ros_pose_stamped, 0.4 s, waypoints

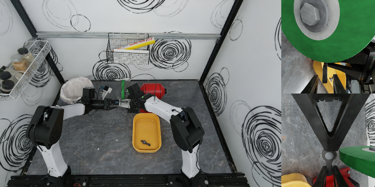R 398 12 138, 43 45 -79, 89 -3 46, 13. L 396 70 148, 18 -94 -30, -45 -35 83, 26. Camera -133 -55 883, 64 -1 -76, -1 -100 1
right_pose: {position: {x: 0.3978, y: 0.0123, z: 0.1376}, orientation: {x: 0.638, y: 0.697, z: 0.328, w: 0.006}}
right_gripper: {position: 0.0132}
left_pose: {position: {x: 0.3956, y: 0.0703, z: 0.1482}, orientation: {x: 0.793, y: -0.136, z: 0.208, w: 0.556}}
left_gripper: {position: 0.0262}

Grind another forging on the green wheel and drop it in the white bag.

right_pose: {position: {x: 0.3977, y: 0.0123, z: 0.1377}, orientation: {x: 0.638, y: 0.697, z: 0.327, w: 0.005}}
right_gripper: {position: 0.0000}
left_pose: {position: {x: 0.3946, y: 0.0683, z: 0.1432}, orientation: {x: 0.794, y: -0.135, z: 0.203, w: 0.557}}
left_gripper: {position: 0.0274}
